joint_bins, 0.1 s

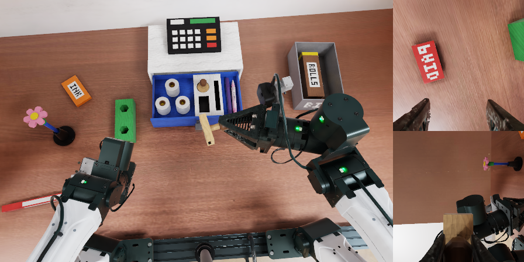R joints 13 57 39 10 -60 82, 242 -36 326, 28 96 -9, -2 -9 -100, 20. L joints -18 60 32 -47 -13 -87, 199 225 88, 31 12 -94, 91 -34 25, 43. Camera 72 30 786, 32 -2 -95, -7 -100 0

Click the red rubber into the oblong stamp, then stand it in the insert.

128 128 128 128 128 128 0 128 128 128 129 128 129 116
